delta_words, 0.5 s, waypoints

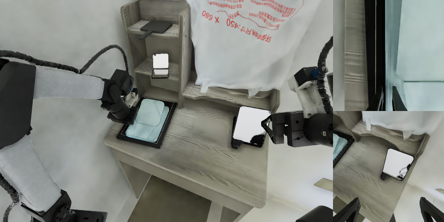R 264 320 265, -7 68 73, 99 0 10, 86. L -170 521 456, 9 95 30, 96 0 -30, 15. Camera 553, -3 71 70, 100 4 0

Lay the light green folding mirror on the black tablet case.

R right 0 tipright 1 open 1 L left 6 up 84 near 29 tipleft 1 open 1
